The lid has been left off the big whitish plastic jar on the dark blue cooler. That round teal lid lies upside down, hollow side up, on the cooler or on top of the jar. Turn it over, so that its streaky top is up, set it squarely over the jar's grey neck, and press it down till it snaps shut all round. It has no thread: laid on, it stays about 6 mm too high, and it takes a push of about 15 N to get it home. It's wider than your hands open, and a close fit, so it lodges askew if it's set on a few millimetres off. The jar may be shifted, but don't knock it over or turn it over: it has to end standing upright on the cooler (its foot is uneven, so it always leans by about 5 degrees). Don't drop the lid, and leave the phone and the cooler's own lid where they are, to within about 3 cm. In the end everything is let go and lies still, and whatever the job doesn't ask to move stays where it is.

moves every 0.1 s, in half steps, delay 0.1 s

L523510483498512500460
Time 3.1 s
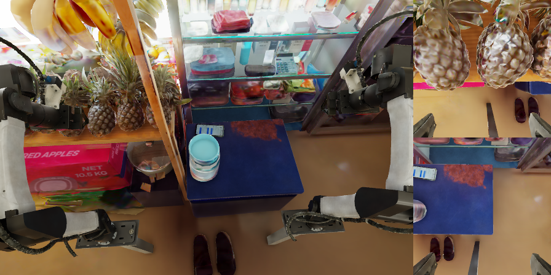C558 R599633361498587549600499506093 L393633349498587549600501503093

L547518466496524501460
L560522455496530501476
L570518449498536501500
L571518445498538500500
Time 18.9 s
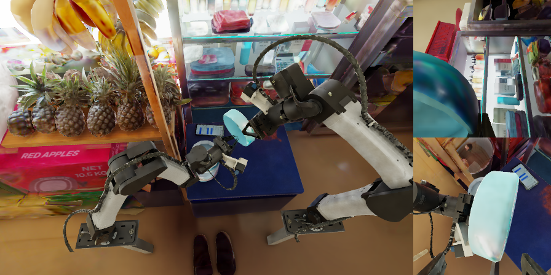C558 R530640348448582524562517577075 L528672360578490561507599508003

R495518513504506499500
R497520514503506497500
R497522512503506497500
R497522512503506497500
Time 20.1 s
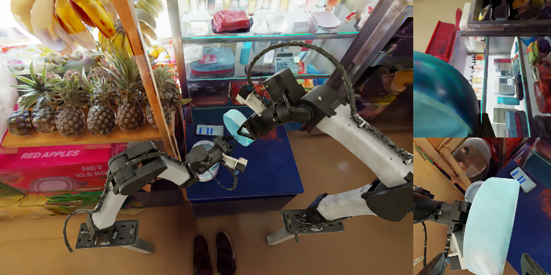C558 R527644350448581528564515575075 L528672360578490561507599508003

R502504500
hold
hold
hold
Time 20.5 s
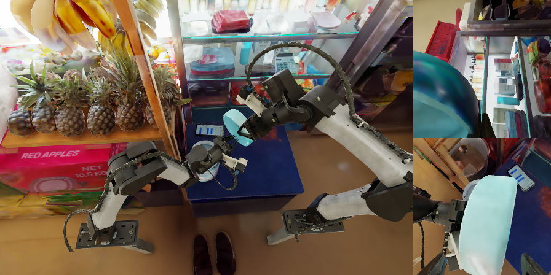C558 R528645350449582528565514575075 L528672360578490561507599508003

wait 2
R500498500500498502495
R500498500500498502495
R500498500500498502493
R500498500500498502493
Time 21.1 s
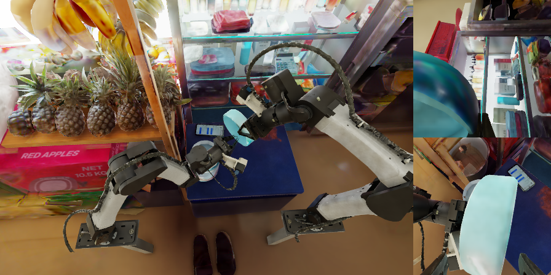C558 R528645350449582528565514575069 L528672360578490561507599508003

R500498498500498502493
R499498498500498500493
R500500498500498500493
R500498500500500500493
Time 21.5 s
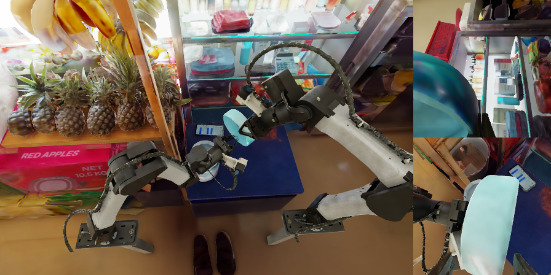C558 R527645350449581528564515575059 L528672360578490561507599508003

R500500500500500500493
R500500500500500500493
R500500500500500500493
R500498500500500500493
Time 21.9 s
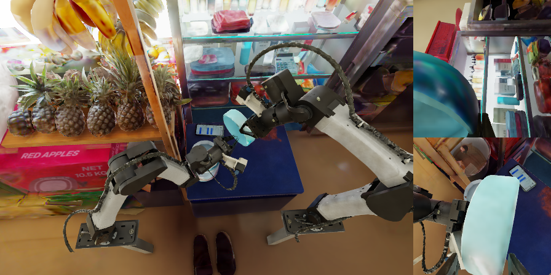C558 R527645350449581527564515575047 L528672360578490561507599508003

R500500500500500500493
R500500500500500500493
R500500500500500500495
R500500500500500500495
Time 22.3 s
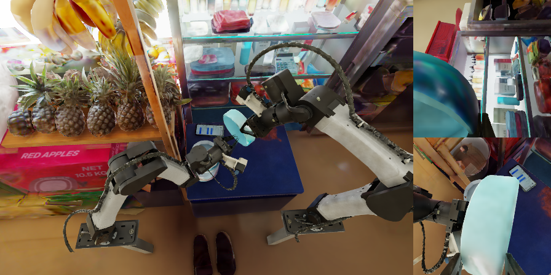C558 R527645350449581527564515575044 L528672360579490561507599508003

R500500500500500500506
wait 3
L500500500502500500530
L500500500502500500530
L500500500502500500521
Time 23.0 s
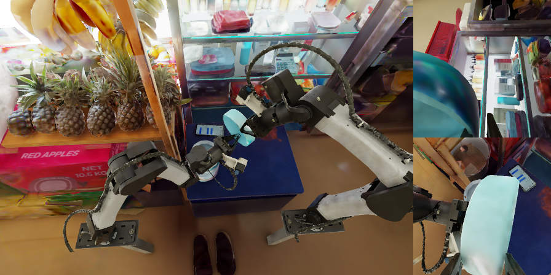C558 R527645350449581527564515575044 L528672360579490561507599508022

hold
hold
hold
L476504482
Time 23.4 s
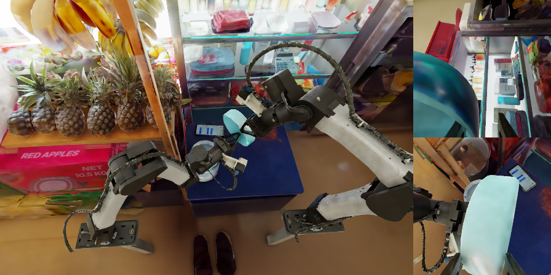C558 R527645350449581527564515575044 L528672360578489561507599509033

L453508464
L453510464
L445490456498500500500
L437472454498498500500
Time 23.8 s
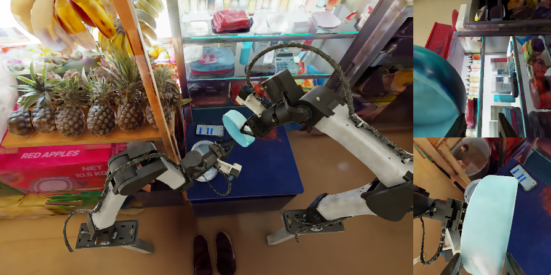C558 R527645350449582527564516575044 L522677356579492561504600508033

L443470457
R495504503511492497500 L440460458496498499500
R489512503520484495500 L437460454493498504500
R488516505525480492500 L434468451490498508500
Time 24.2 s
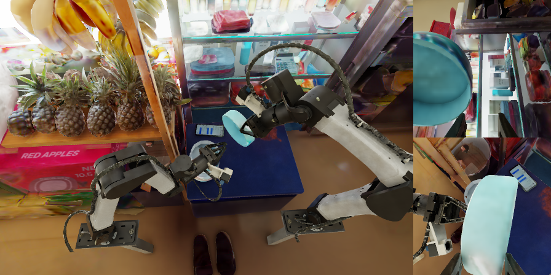C558 R527646350449582527562513577043 L511675350578496562500600505033

R486514505527478492500 L432470450486498513500
R485506509531476493500 L429484452481498518500
R485504509532476494500 L424498450475498525500
R484506508534474494500 L422502450472498528500
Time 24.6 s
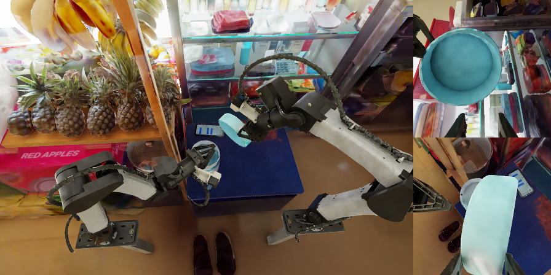C558 R525651351450581529553502585043 L500666343578502563496600502033

R484506508534474494500 L420514449471498532500
R484504508534474496500 L416528448469498536500
R485496509527482498500 L436546459471498534500
R485496509528482497500 L433554461469498536500
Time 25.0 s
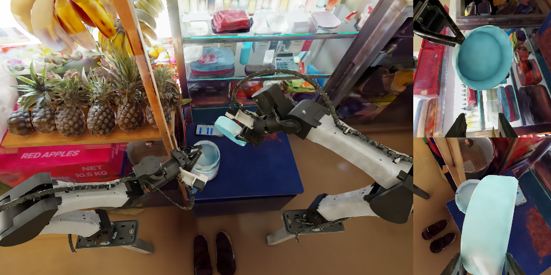C558 R523654351449580532543491590043 L491658338577510563491599496033

R485496509528480497500 L426558457468496539500
R484504506530478495500 L412542449466496539500
R488500505526482496500 L428530458472496530500
R486500505526482496500 L430528460471496532500
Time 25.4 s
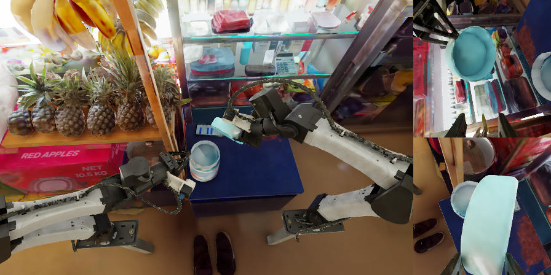C558 R521656352448578535533481592043 L481659332574525562478597487033

R486498507528480497500 L428530460471496536500
R484502506530478497500 L413520452471496536500
R488498505525482498500 L428512460475496527500
R482500506530478497500 L449524471481498520500
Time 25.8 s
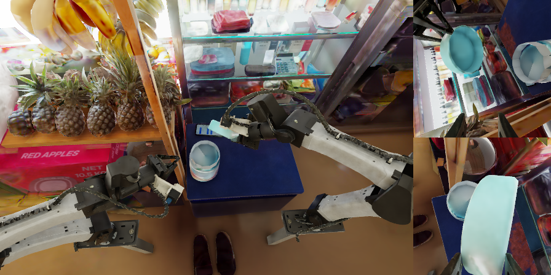C558 R520660352447576537522470593043 L470656326570540560467592477033

R477502509536472495500 L469536482484498517500
R473510508543466492500 L481536487486498513500
R473514510546464491500 L488522491490498506500
R470512511548462491500 L492512492493500502500
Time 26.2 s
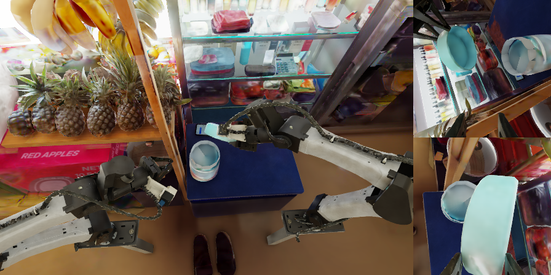C558 R517664352445574540506456590043 L467659325566547558461588473033

R470510513547462493500 L492506492
R468510515547460493500 L493504494
R466514514548460491500 L497504495
R462520511548460491500 L499502496
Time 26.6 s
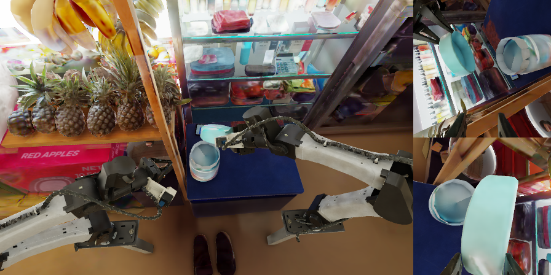C558 R514668353441568543487439578043 L466661324565550558460587470033

R461528509546460491500
R463532509546460491500
R463532509546458491500
R459536508546458491500
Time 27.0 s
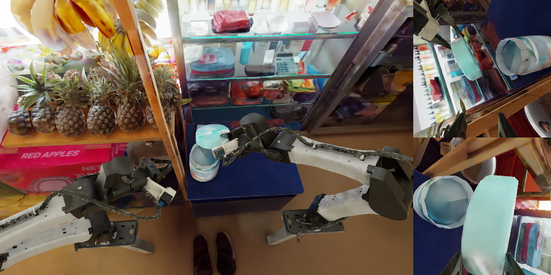C558 R511674354438565544470428563043 L466661324566549557461587470033

R457542506545456493500
R460544505536464495500
R467538502530472497500
R471526501524478502500
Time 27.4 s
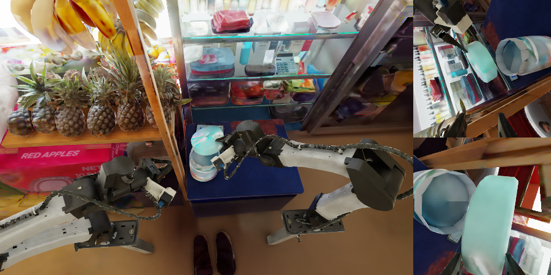C558 R507684356434562543454422542043 L466661324566549557461587470033

R473518500519482505500
R478516499514486503500
R480514499510490502500
R484514496508490502500
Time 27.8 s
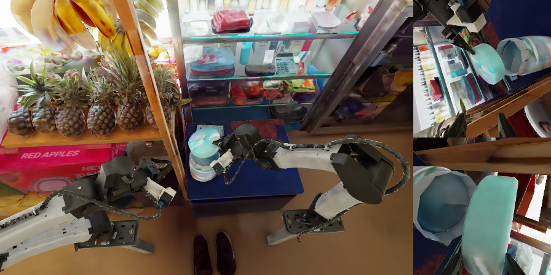C558 R505687356432558544452419533043 L466661324566549557461587470033

R487518495506490501500
R489522493506492501500
R489522493506492501500
R491516494504494501500
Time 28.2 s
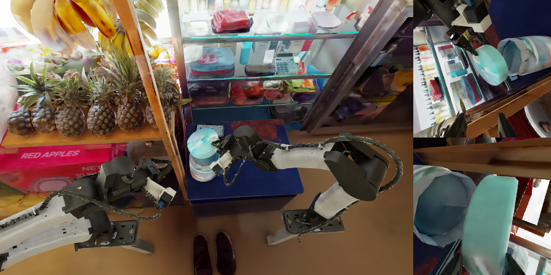C558 R504690356430557543451418529043 L466661324566549557461587470033

R491508494501494502500
R491504494
R491504494
R493506494
